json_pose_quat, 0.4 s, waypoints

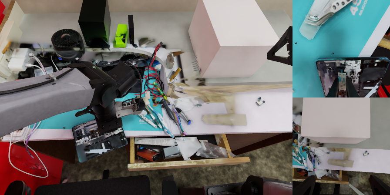R 277 -352 309, 48 1 -88, 0 -100 -1, 92. L 250 68 33, 0 1 -100, -96 -27 0, 13. Camera 62 -5 553, 47 -9 -88, -10 -99 5
{"right": {"position": [0.277, -0.352, 0.309], "rotation": [0.003, -0.968, 0.002, -0.249], "gripper": 0.092}, "left": {"position": [0.250, 0.068, 0.033], "rotation": [0.002, -0.798, 0.602, 0.002], "gripper": 0.013}}

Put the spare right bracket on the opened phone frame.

{"right": {"position": [0.276, -0.352, 0.310]}, "left": {"position": [0.244, 0.070, 0.024], "rotation": [-0.001, -0.802, 0.597, 0.008], "gripper": 0.011}}
